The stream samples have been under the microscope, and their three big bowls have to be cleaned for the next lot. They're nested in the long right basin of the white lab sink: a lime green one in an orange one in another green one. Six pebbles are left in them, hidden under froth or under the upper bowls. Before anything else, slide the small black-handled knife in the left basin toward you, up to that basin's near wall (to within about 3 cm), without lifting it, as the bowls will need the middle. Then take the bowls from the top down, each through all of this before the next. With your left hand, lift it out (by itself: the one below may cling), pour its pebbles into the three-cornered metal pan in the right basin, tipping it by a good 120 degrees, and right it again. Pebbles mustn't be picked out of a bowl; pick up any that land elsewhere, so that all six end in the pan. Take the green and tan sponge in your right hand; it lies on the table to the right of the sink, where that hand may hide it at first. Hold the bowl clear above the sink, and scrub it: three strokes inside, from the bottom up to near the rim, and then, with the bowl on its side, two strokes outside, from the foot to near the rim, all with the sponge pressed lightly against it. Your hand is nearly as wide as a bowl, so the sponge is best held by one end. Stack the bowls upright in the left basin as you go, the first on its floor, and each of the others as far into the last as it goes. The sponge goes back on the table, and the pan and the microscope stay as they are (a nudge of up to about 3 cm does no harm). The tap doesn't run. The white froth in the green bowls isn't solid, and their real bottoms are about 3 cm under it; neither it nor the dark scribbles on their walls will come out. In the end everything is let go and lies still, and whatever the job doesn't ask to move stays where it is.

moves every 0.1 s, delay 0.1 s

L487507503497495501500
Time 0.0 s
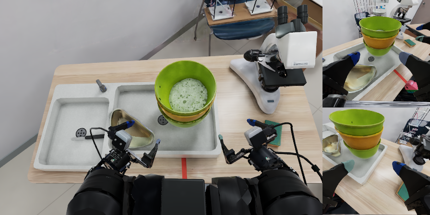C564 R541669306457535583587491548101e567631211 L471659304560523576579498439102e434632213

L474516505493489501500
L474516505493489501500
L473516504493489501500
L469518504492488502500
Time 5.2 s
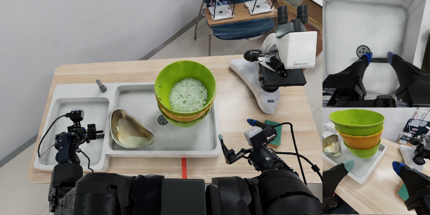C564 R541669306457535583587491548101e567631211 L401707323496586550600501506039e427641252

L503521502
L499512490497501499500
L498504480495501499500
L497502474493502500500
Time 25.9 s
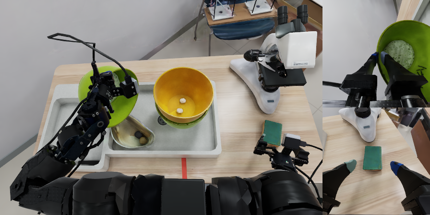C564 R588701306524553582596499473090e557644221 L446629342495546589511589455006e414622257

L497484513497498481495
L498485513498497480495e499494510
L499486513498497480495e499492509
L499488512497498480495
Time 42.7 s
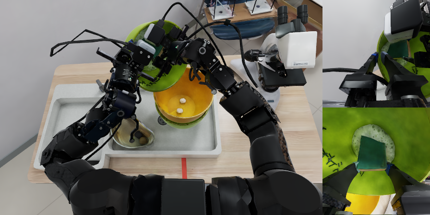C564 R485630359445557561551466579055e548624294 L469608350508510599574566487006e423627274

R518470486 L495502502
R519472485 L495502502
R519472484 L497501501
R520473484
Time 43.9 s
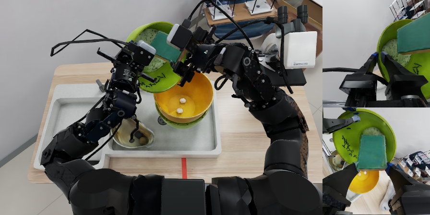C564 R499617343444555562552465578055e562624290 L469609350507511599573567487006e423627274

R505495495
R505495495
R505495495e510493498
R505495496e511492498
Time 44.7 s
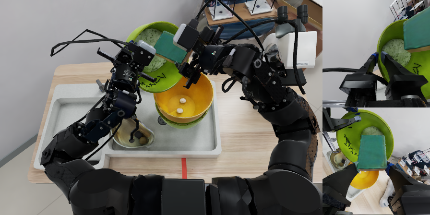C564 R502615341445555562552465578055e566622288 L469609350508511599573567487006e422626273

R502501499502499502490 L493499504500506506495
R505503499504498504490 L487499507499512511495
R507505501504497505490 L480500509500512514495
R508505502503498505490 L482501508500512514495
R507504504504498505490 L485503506500513514495
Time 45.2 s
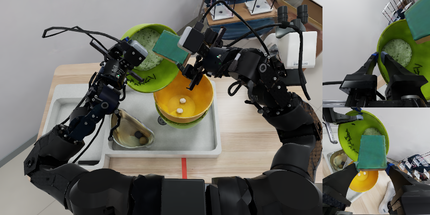C564 R503615341438547563551464578055e569624285 L465608353525513596556579474006e417621268

R506504505505498505490 L486502505500513514495
R505505507504498505490 L488502504501512513495
R504506508504498505490 L490500504502512513495
R503506510504499505490 L492502502502513514495
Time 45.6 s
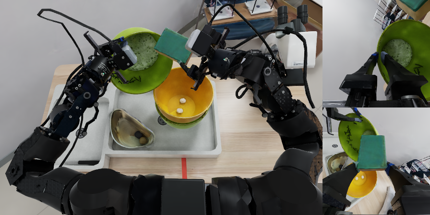C564 R503615343432537563551461577055e571627281 L462609354541518589534588466006e413616264

R502507511503499505490 L493503501502513514495
R501508512504498505490 L494503500502512513495
R500508512504498505490 L496503499502513513495
R499510512504498506490 L498504498502513513495
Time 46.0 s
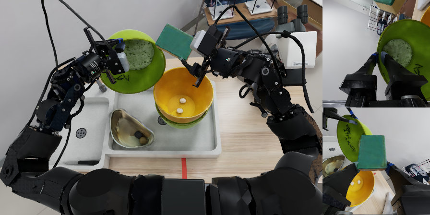C564 R504617347428528564551459576055e571630279 L461611353555525579508593465006e412613264

R498510512505497506490 L498504497503512513495
R497513513504498506490 L501504496503512513495
R497514513504498506490 L503504495503513513495
R495516513504497505490e498502500 L503504494504513513495
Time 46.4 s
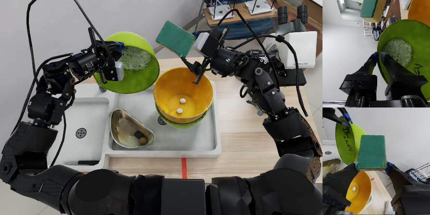C564 R503619353424515563553457573055e569633278 L462613351564534569483594470006e413611266

R495518513504497505490e498500502 L505505493504513513495
R496520514505498504490 L507505492504513513495
R497517515505498505490 L508505492505513512495
R495520515505497505490 L509505491505513513495
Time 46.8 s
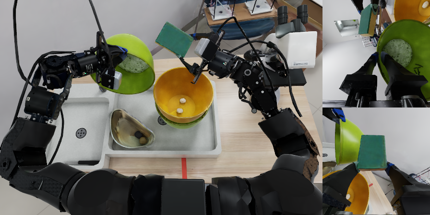C564 R501626358421504561553455572055e567634279 L464616346570543558460590481006e413610268

R495521515505497505490 L509507491505512513495
R495521515505498504490 L510505491505512512495
R495519513504498503490 L510505492505510511495
R495515511503499503490 L510503493504508508495
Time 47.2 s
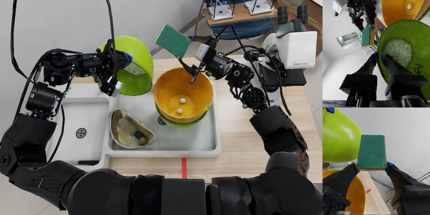C564 R500633363418494558553452570055e562634282 L467620342570553549443582493006e413608269

R496511509503499502490 L508503495503506506495
R496509507502499502490e492494509 L506502496503505505495
R497508506502499501490 L505501497503504504495
R497507505 L504500498503503504495
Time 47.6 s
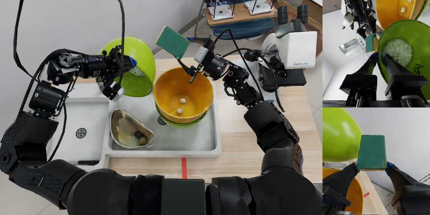C564 R500637366418489556554451569055e558633285 L470622340569557544437577500006e413608270

R497506505502499501490 L504500498503503504495
R497506505 L505500498503504504495
R497508505501500501490 L505501498502504504495
R497504502 L504499500
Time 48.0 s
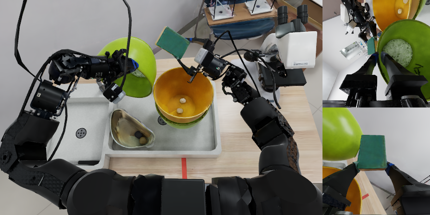C564 R499639368418487556554450568055e556632287 L471623338568560542432573505006e414608271

R497502500 L502498501
R497501500 L501498501
R498501500 L501499501
R497500499 L500499502
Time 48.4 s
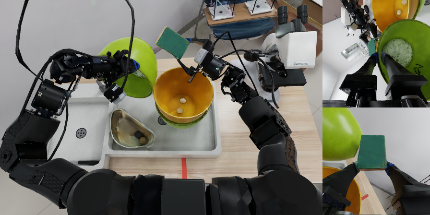C564 R499640369418486556555451568055e555631288 L471623338568560541432573506006e414607271

R498500499 L500499502
L500498502
L500498502
L500499501
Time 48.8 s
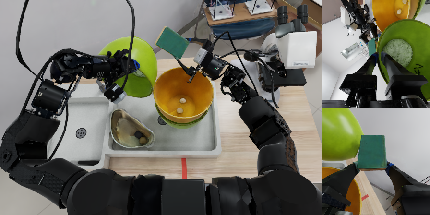C564 R499639369418486556554450568055e555631288 L471622338568560542432573506006e414607271

hold
hold
R493505497499499501490
R485509493497497501490
R481511491496497502490
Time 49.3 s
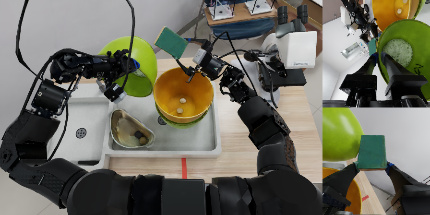C564 R496640368417486554554451569055e554632288 L471622339568560542432573506006e414607271

R482513490496497502490
R491505481498500500490
R500496473500502498490
R504490465503502499490
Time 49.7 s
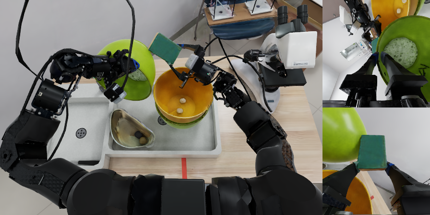C564 R493641363418488557555452569055e556635283 L471623339567560543431572506006e414607271

R504491464503503498490
R501494464502503497490
R499494463502503497490
R495496463502502497490
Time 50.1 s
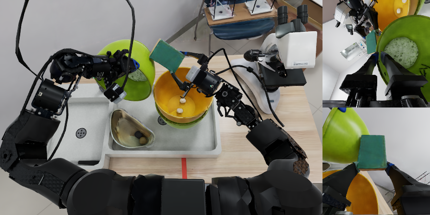C564 R495637350424488563559447561055e566640272 L471623339567560543431573506006e414607271

R493497462502502497490
R491498461501501497490
R489499460501500497490
R504496474499497499490e511499481
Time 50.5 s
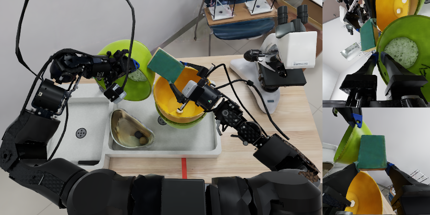C564 R494634339427487567560443555055e570641265 L471623339567560542431573506006e414607271

R521494489497496500490e517492486
R525498514497497501490
R519502530498497502490 L499502500
R514505536498497502490 L499502500
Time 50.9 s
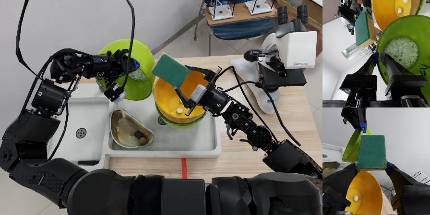C564 R500635342422490561556447563055e572639265 L472622339568560543432573507006e414607271

R509502538498497503490 L499501500
R505504539498496503490
R502504534498496503490
R496507532498497502490
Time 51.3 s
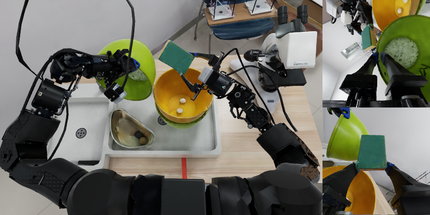C564 R502637354419488558555451567055e567638274 L471622339568560543432573506006e414607271

R490509533498496502490
R489509527498497502490
R486508523499498502490
R481511521499497502490
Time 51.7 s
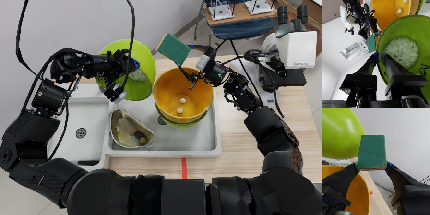C564 R499641364418486555554454570055e558635284 L471622339568560543432573506006e414607271

R478510508498497500490
R478505494
R490495480502501500490
R502493472502503499490
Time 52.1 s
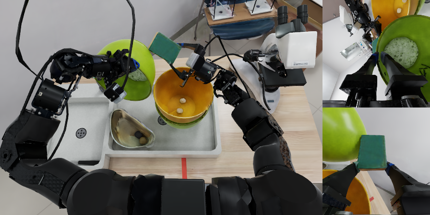C564 R492643365418488556554453570055e553634285 L471623339567561543431572505006e414607271

R505490465502502498490
R504491465502503498490
R501492464503503498490
R498495463502502498490
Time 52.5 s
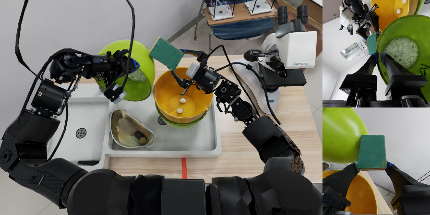C564 R495638354422487561558448563055e563640275 L471623339567560542431572506006e414607271

R496496462502502497490
R493497462502502496490
R491498463501501497490
R490500467500499498490
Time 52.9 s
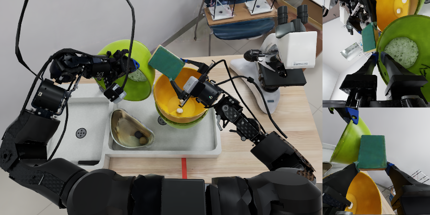C564 R494635343427488567561444556054e567642266 L471623339567560543431572506006e414607271

R490502472500498498490e502506482
R498502481e503503486
R503501487498498499490
R506500492
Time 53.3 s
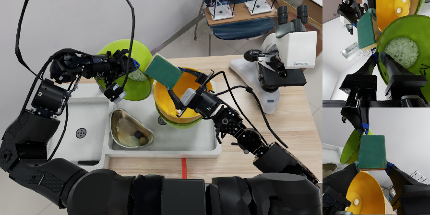C564 R493633335426488566559443556054e569643260 L472622339568560542432573507006e414607271

R507500495
R508499496 L498501500
R508498497 L498501500
R508498497 L498501500
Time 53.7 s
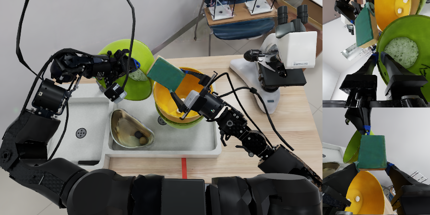C564 R495633334425488565559443557054e571642259 L472622339568560542432573507006e414607271

R507498497
R504499499
R502501499
hold
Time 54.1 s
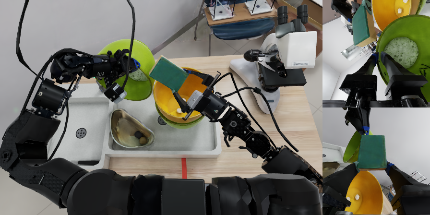C564 R497632333425488565559443557054e573641258 L472622339568560542432573507006e414607271

hold
hold
hold
hold
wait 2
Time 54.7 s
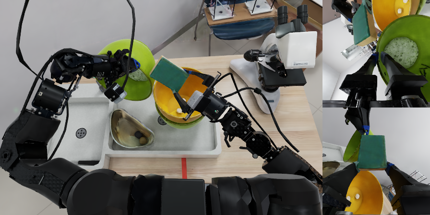C564 R497632333425489566559443557055e574641257 L472622339568560542432573507006e414608272

hold
R513507498497503501490 L499496511499494496495
R526515495495507502490 L497491523498489492495
R526518495495508501490 L497490524499490492495
R526519494494507501490 L497492521499491491495
R529519493493508502490 L497492520499489490495
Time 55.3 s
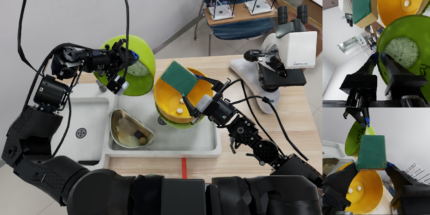C564 R506638331432492573565449556055e577639251 L471619346568554550440580497006e416608274

R527518494494508501490 L497495517499490491495
R526518493494507501490 L496498514498492491495
R530519493493508501490 L495498514498491489495
R528518493494508500490 L495498512498491490495
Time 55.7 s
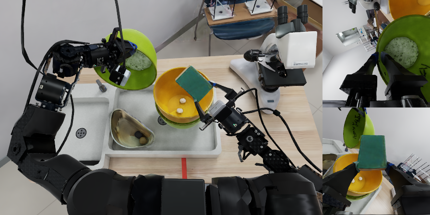C564 R518645329441497580573455552055e581635244 L469616353568545559453587488006e417610275

R527518492494508500490 L495500510497491490495
R529519492494508501490 L493500511497491489495
R527518493494507500490 L493501510498492491495
R528519493493508500490 L491502509498492491495
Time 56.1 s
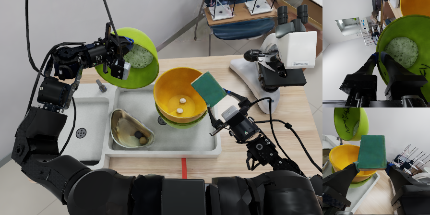C564 R528651326449503586578460548055e584630238 L466616357565538565466592480006e417613275

R531520492494509500490e502492485 L490501508497491489495
R528519492494508499490e501493486 L490502507497491490495
R528520492493508500490 L489503506497491490495e497499495
R530520491493509500490 L486504506497491490495e496499494
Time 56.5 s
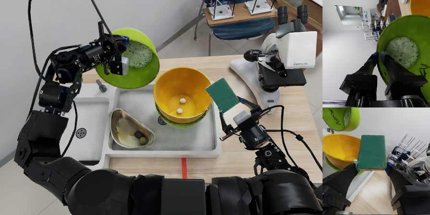C564 R540658323460510591584465541055e585626233 L463617360562530572486595472006e417615273

R528519492494508499490 L485505505497492493495
R528518490494508499490 L485503505498491491495
R531519490494509500490 L483503505497490489495
R528518490494508499490 L484505504497491491495
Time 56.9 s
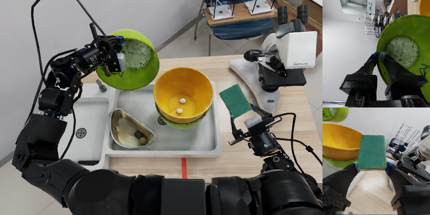C564 R550664320469517594588469535055e586624230 L457618362557527578500595468006e416615271

R515511494496504499490 L481504503497490490495
R505503498 L475505503496488488495
L470507502495486487495
L470507502496486486495
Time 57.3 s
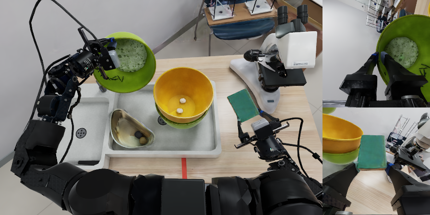C564 R554667318473520594589469532055e586622229 L449620363548523585521591464006e415617268

L467507500496486486495
L467506499496487486495
L464505498497486487495
L463504498498485486495
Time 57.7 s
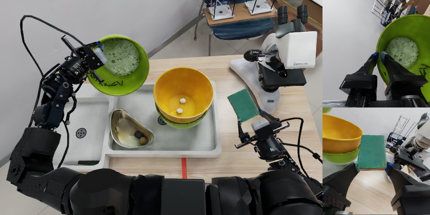C564 R554667318473520594589469532055e586622229 L436622363536519591545582465006e413617263

L462503496498486487495
L461502495499486487495
L474501497500491492495
L475501496500491493495
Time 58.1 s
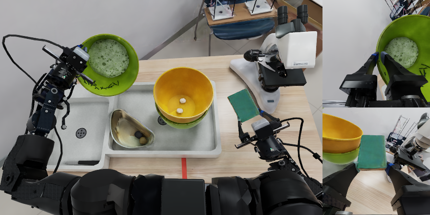C564 R554667318473520594589469532055e586622229 L422623362522516596564572473006e412616259

L468500494500488489495
L473499495500491493495
L474500495500491493495
L468501492501488490495
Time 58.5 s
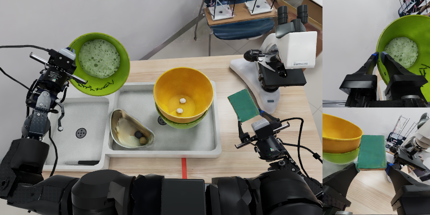C564 R554667318473520594589469532055e586622229 L413623360512515598575563481006e411615256

L472500493501490493495
L472502492500490493495
L468502490501488490495
L473501491501490493495
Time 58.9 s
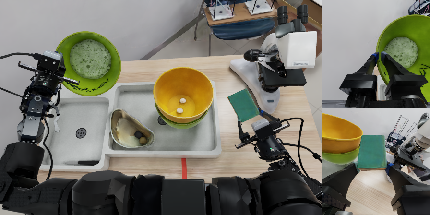C564 R554667318473520594589469532055e586622229 L401624357498513599585552495006e410613254

L473503490500490493495
L469505487500488491495
L474504489500491493495
L475507487499491493495
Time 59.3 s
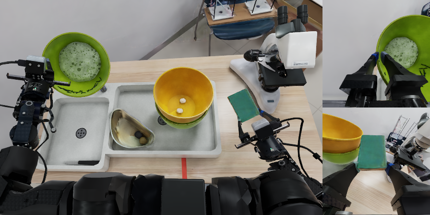C564 R554667318473520594589469532055e586622229 L390626353485516598590543507006e409610251

L472509484498489491495
L476508486498490494495e499496494
L478511485498491494495e499495494
L477516481497490491495
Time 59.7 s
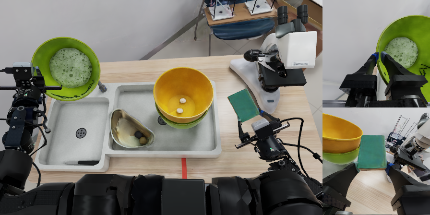C564 R554667318473520594589469532055e586622229 L381630347475520595593532518006e409607249

L480516482496491493495
L481513482496491493495
L482517479496491491495
L484518483495493494495e500490500
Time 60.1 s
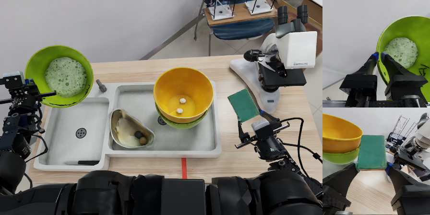C564 R554667318473520594589469532055e586622229 L373637339466530589594520529006e408603248

L490511490497496498495
L496501496
L494507488498496496495
L488517477495493492495
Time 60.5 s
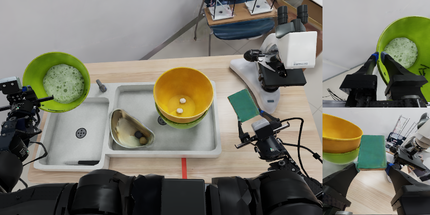C564 R554667318473520594589469532055e586622229 L371640337464535586593519532006e409603246

L483522470494491490495e505528477
L483525468493490490495e506528478
L488522472496491490495
L490516477497493492495
